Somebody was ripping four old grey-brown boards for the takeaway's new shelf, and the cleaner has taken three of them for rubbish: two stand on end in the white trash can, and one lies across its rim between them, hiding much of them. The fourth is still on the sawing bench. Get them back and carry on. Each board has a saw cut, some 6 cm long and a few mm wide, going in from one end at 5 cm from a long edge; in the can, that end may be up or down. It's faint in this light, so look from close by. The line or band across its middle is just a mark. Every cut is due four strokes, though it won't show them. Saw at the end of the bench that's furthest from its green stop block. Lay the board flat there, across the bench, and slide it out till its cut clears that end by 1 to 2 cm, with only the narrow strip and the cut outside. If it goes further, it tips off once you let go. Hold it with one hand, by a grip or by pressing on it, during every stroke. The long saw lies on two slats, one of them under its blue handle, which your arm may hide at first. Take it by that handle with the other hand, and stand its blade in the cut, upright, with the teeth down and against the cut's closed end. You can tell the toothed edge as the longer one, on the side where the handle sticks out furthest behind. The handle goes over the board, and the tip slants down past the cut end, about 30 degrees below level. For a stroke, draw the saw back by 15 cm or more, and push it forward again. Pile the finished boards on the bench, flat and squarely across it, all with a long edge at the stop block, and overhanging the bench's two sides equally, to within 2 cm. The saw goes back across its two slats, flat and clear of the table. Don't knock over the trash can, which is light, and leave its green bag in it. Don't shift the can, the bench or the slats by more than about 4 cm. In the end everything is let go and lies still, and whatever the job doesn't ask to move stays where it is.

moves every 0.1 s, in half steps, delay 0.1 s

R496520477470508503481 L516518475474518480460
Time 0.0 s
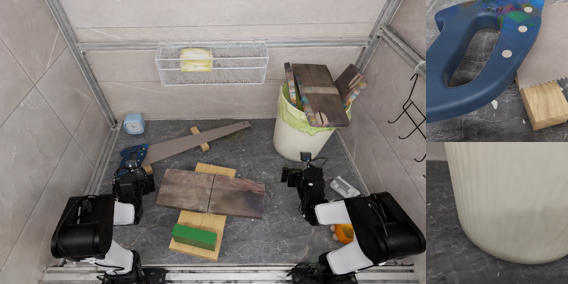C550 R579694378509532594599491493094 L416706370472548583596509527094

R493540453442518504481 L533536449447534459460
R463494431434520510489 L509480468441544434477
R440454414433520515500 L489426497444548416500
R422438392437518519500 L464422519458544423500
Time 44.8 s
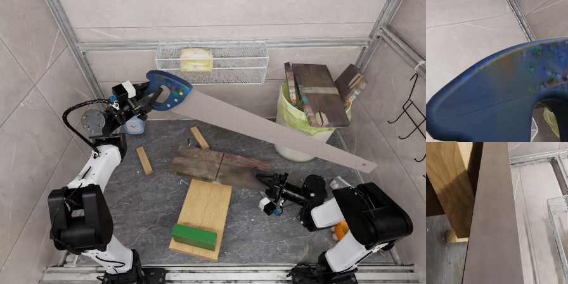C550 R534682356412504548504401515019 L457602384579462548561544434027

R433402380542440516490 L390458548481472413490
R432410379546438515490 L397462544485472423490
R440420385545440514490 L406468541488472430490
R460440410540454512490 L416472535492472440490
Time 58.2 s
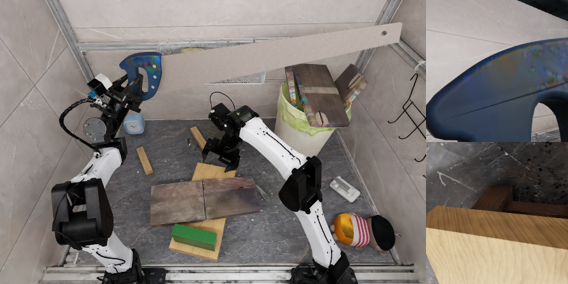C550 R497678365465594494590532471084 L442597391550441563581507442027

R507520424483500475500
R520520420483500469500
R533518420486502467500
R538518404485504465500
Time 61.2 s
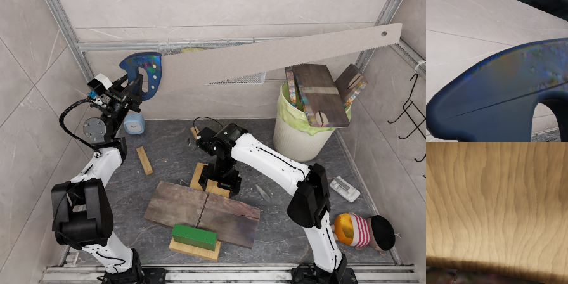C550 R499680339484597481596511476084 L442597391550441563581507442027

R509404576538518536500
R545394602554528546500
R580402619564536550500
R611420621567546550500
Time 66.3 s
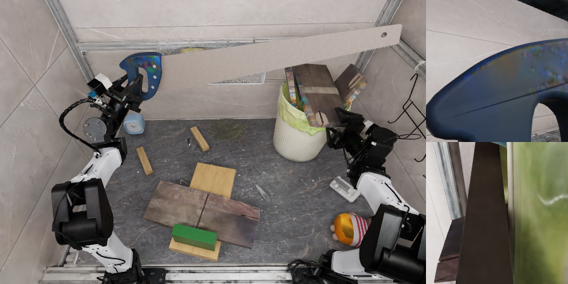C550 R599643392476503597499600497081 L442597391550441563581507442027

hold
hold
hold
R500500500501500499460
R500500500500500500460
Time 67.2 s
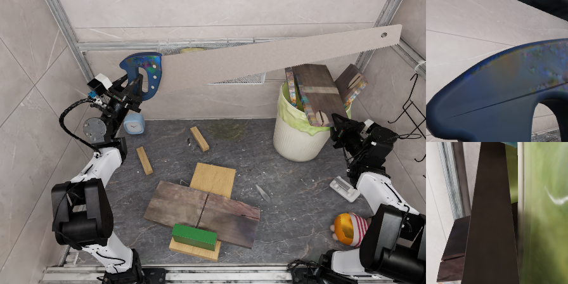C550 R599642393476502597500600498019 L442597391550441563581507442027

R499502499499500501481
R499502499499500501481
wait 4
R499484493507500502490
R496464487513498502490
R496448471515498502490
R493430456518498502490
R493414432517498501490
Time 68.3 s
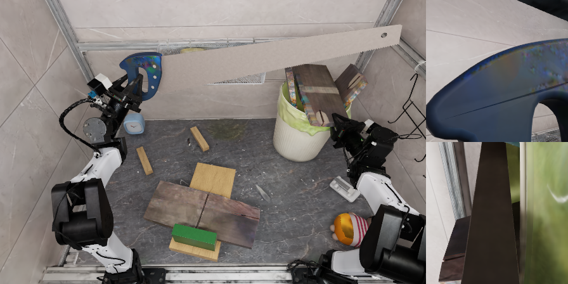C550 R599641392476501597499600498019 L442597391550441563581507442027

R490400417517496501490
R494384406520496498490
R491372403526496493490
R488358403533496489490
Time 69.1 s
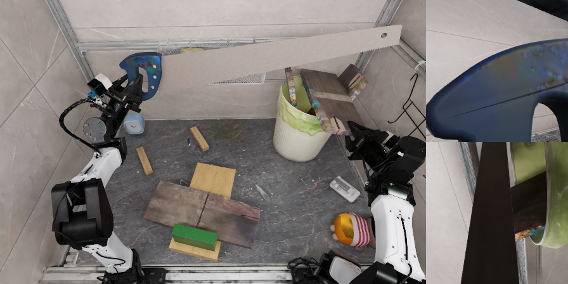C550 R600629371478505597488599492019 L442597391550441563581507442027

R482368462545496473490
R483384469542496475490
R485390471540496475490
R486388472542496475490
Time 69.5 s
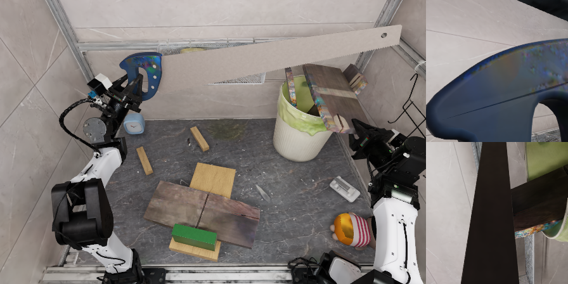C550 R599626369478503598489599495019 L442597391550441563581507442027

R487386471544498474490
R486388472542498475490
R487400477540498475490
R491418484534498478490
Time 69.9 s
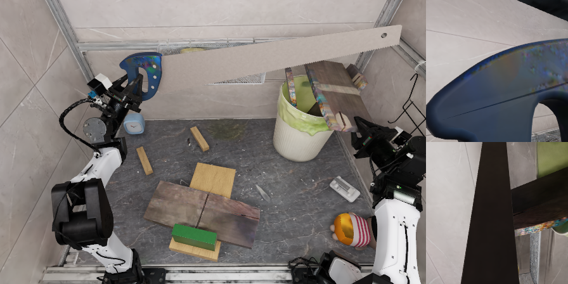C550 R598620367477498597491600500019 L442597391550441563581507442027

R496446493526500484490
R501470499518502490490
R507484502512504492490
R505492503509504495490
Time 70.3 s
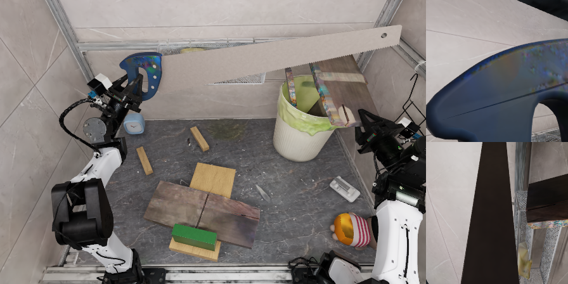C550 R597612365474489596498599511019 L442597391550441563581507442027

R507498505504504496490
R508506506
R508512506
R509516508496504504490
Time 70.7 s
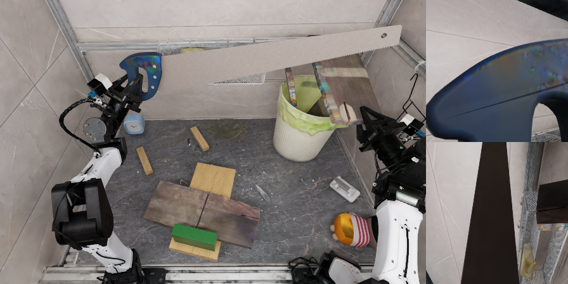C550 R596609365474486595501599515019 L442597391550441563581507442027

R508516506496504504490
R507514507496502504490
R504510504
R501506501
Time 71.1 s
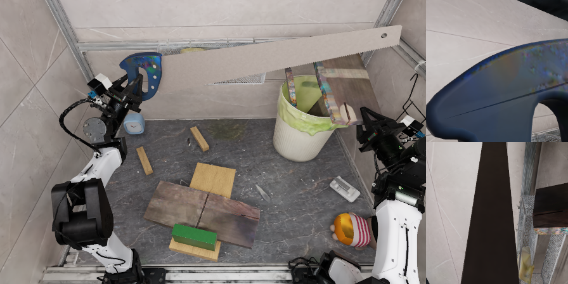C550 R598611365476486596501599514019 L442597391550441563581507442027

hold
hold
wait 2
R496482498517508483490
R495464497535516464490
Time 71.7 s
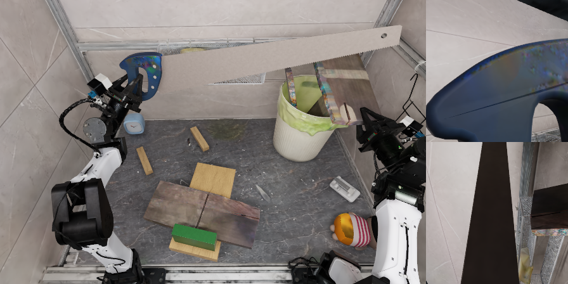C550 R598611366476487596501599514019 L442597391550441563581507442027

R485454495554526444490
R471438488569532430490
R457434476577536424490
R454432466580538421490
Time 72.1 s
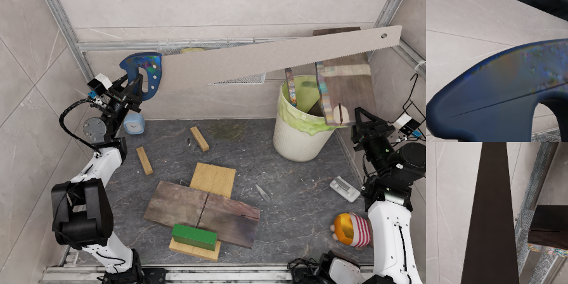C550 R595613368480476595523593528019 L442597391550441563581507442027

R454438458580544421490
R459444454581548422490
R459458454575552425490
R460474458569554425490
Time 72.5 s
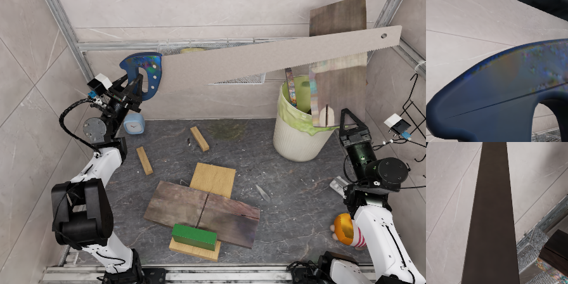C550 R585610365479453585563560549019 L442597391550441563581507442027

R459494469559556425490
R459510478551556425490
R457528490541554423490
R453540499534554421490
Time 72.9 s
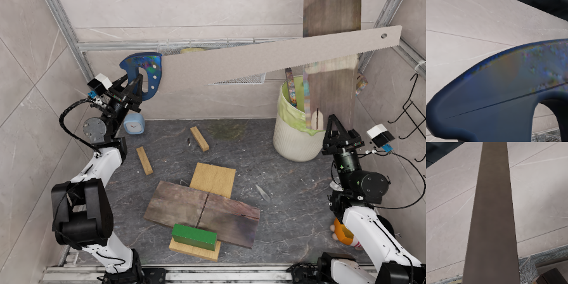C550 R578612362476441577586524545019 L442597391550441563581507442027

R450550507527550419490
R445560514523546418490
R444568518520540415490
R437574519518534412490
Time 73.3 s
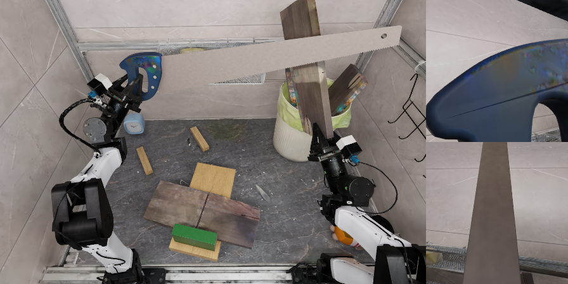C550 R570620363469442575595481525019 L442597391550441563581507442027

R430578514519524408490
R426578510521516406490
R423586504521506406490
R422598503518500406490
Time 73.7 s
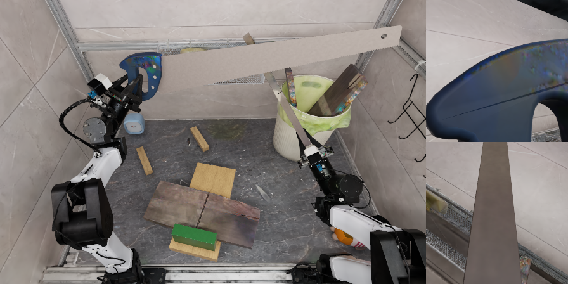C550 R561632366454453576579439510019 L442597391550441563581507442027

R421610496517492407490
R421620493512484411490
R425622479510476418490
R428620468509470423490
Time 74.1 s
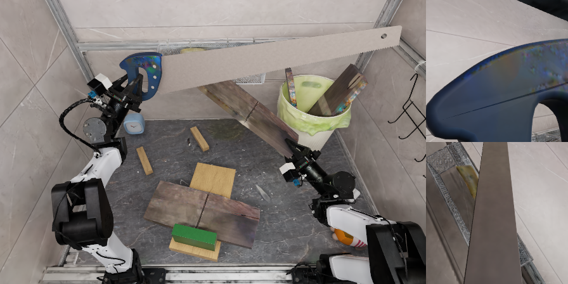C550 R549645364432472568539408500019 L442597391550441563581507442027

R435606451512464433490
R443594439516460443490
R455594444514468458490
R467598454509474471490
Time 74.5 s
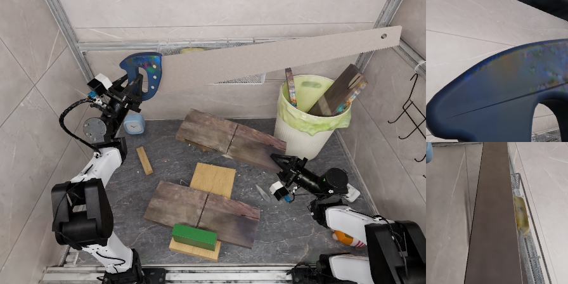C550 R542658357417488554509401493019 L442597391550441563581507442027

R479602473492484483490
R489602491479492492490
R493566495482496498490
R495532494489496499490
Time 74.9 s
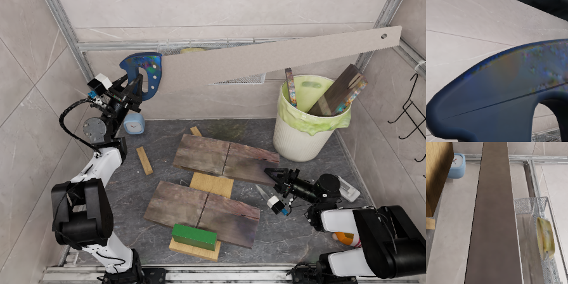C550 R540671355414496550502400496019 L442597391550441563581507442027

R493510493493496501490
R493506493493496501490
R493510493490496501490
R493512493489496502490
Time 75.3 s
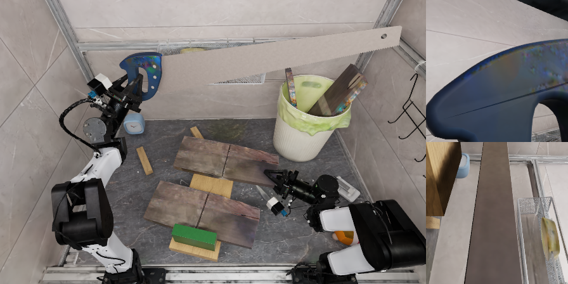C550 R540672355414496550501400495019 L442597391550441563581507442027

R493512493489496502490
R495512494489496502490
R497512494490498501490
R499510496492498500490
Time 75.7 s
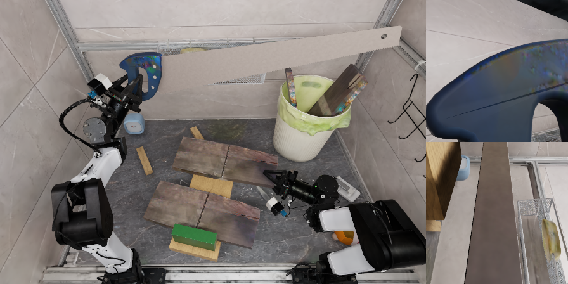C550 R540673354413497549502400496019 L442597391550441563581507442027

R499510496493498501490
R497504497
hold
hold
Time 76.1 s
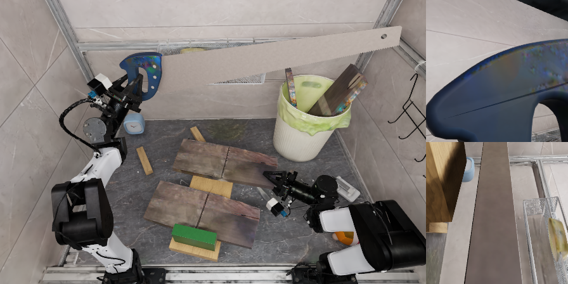C550 R539674354413498549502400500019 L442597391550441563581507442027

hold
hold
R501504501504500499490 L499506499495504515490
R500508503509500498490 L496510498491510529490
R500520503509500498490 L483504496496508547490
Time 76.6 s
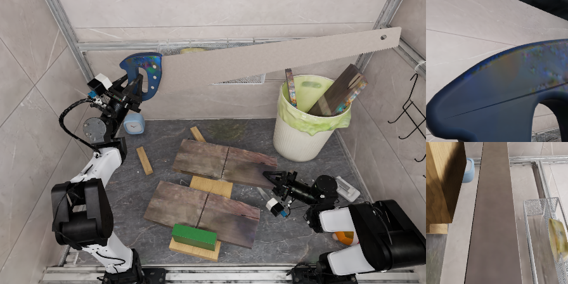C550 R539674354413498549502400501019 L442597391551442563581507441027

R500526503510500496490 L475492493505506557490
R500528503510500496490 L477490499515502559490
R500524503510500496490 L482502513519500558490
R500524503509500498490 L487520536520496555490
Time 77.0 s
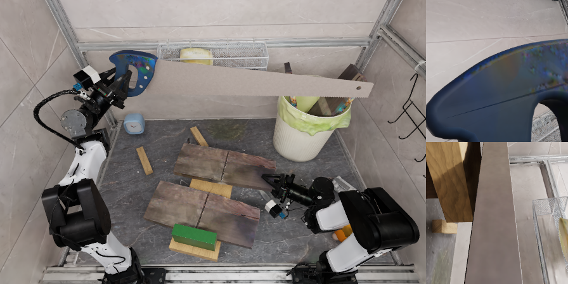C550 R539680355413501549501400503019 L436591388564450559577532444027

R500522500509500498490 L485530549521492551490
R501512499510500496490 L483530553523490547490
R500508497507502496490 L482526551524490545490
R500508497 L480522550523492544490
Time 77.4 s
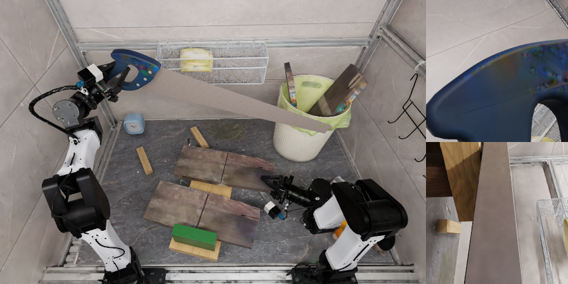C550 R539683355413500549501400502019 L435590392574459553566560454027

R500508497 L477522550517492543490
R500508497 L468522542506494543490
R502508496 L460520536496496544490
R500508497 L448510514484498539490
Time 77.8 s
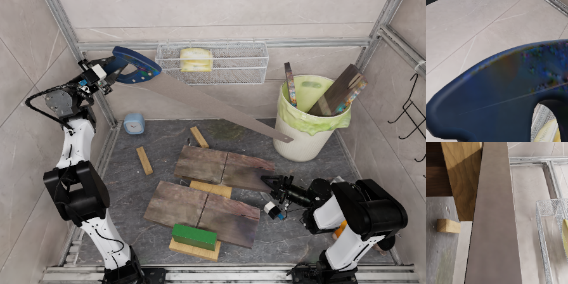C550 R539683355413500549500400501019 L433588395581469549550580468027

R500508497 L444504497476498533490
R501508499 L462508499471498518490
R501508499 L483512508471500504490
R501508499 L508520517472504493490
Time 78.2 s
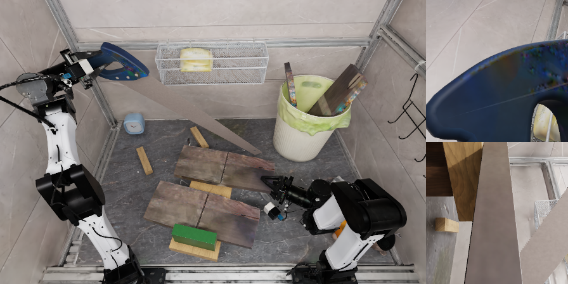C550 R539683355413500549500400499019 L426583392584485552535588469027

R501506499 L526516517479506489490
R501506499 L526510511486504491490
R501506499 L518508508489502494490
R501506499 L503504506489498494490
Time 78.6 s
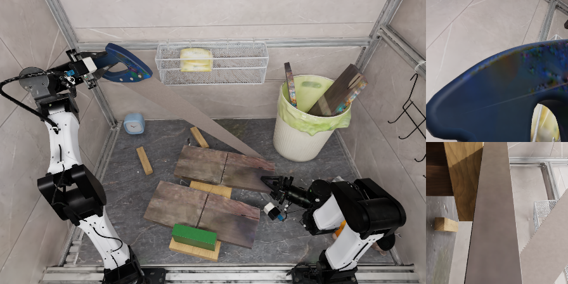C550 R539683355413499549500400498019 L428585394585487550536585462027

R500506500 L497504505492498494490
R500506500 L497504505492498494490
R500506500 L497504505492498494490
R500506500 L497504505492498494490
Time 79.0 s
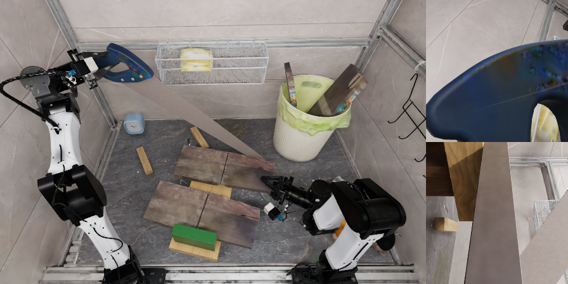C550 R539683355413499549500400498019 L429586394585487550536585461027

R500506500 L497502505492498494490
R501506501 L498500504493498495490
R501506501 L498502504493498495490
R500506500
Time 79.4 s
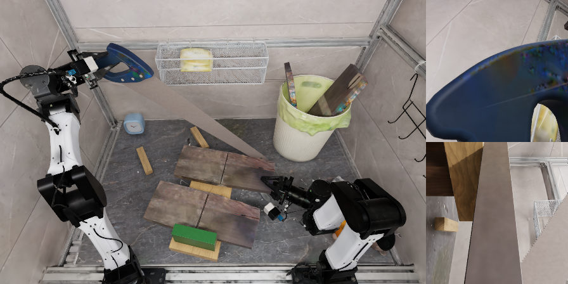C550 R539683355413499549500400498019 L429586394585487551537584460027

R500506500
R500506500
R501506501
R500506500
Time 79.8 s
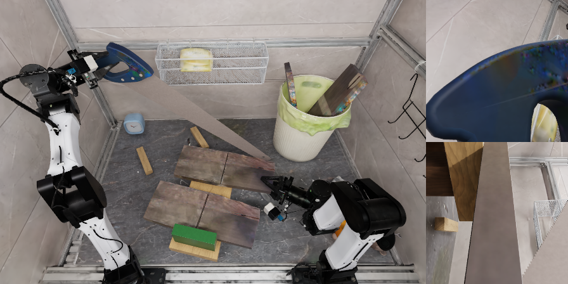C550 R539683355413499549500400498019 L428586394584486552539582459027

R500506500
R500506500
R500506500
R500506500
R500506500
R500506500
R500506500
R500506500
R500506500
R500506500
R500506500 L500494497500502497490
R500506500 L500490497500500494490
